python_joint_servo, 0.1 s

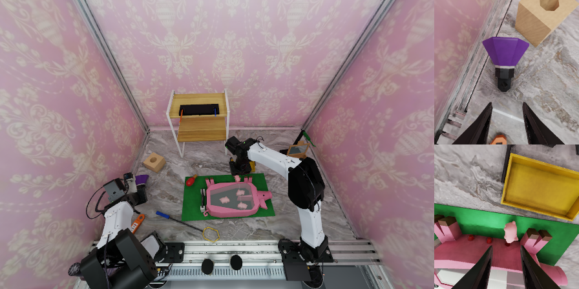R joints 38 122 100 -64 -2 27, 337 -44 76, 3 6 -100, 18 -98 -5, 45. L joints 39 65 28 -21 11 16, 226 449 67, 52 18 -83, 33 -94 0, 49. Camera -51 64 797, 63 0 -77, 0 -100 0
right.servo_j([0.658, 2.132, 1.748, -1.118, -0.031, 0.466])
right.gripper.move(0.045)
left.servo_j([0.687, 1.141, 0.495, -0.372, 0.187, 0.286])
left.gripper.move(0.049)

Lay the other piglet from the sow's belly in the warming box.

right.servo_j([0.670, 2.143, 1.750, -1.155, 0.010, 0.470])
right.gripper.move(0.046)
